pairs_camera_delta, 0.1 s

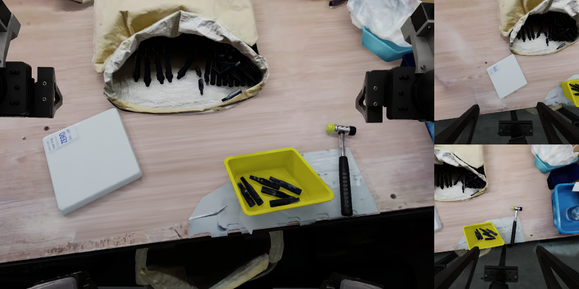R 264 -65 481, -3 -3 100, 100 1 3, 92. L -290 -69 480, -3 1 100, 100 0 3, 92. Camera 698, 2 -47 -88

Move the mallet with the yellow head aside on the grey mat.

R: position x=+3 y=+4 z=+12 rotation rx=-1.7 ry=+0.3 rz=+0.4 grip=-36
